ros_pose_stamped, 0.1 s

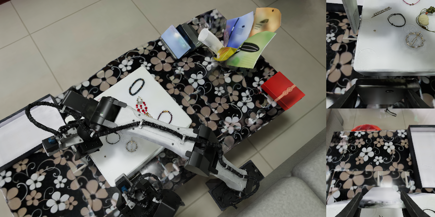R 390 177 190, -2 74 -67, 100 2 0, 56. L 209 91 130, 77 7 -64, 9 -100 1, 65. Camera 162 6 837, 28 -19 -94, -55 -83 1
right_pose: {position: {x: 0.3904, y: 0.1768, z: 0.1901}, orientation: {x: -0.638, y: -0.653, z: -0.284, w: 0.293}}
right_gripper: {position: 0.0558}
left_pose: {position: {x: 0.2093, y: 0.0912, z: 0.1302}, orientation: {x: -0.904, y: -0.045, z: -0.426, w: 0.016}}
left_gripper: {position: 0.0654}

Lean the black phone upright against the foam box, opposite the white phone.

right_pose: {position: {x: 0.3862, y: 0.1827, z: 0.1669}, orientation: {x: -0.613, y: -0.667, z: -0.279, w: 0.319}}
right_gripper: {position: 0.0146}
left_pose: {position: {x: 0.2194, y: 0.0876, z: 0.1464}, orientation: {x: -0.873, y: -0.051, z: -0.484, w: 0.022}}
left_gripper: {position: 0.0248}
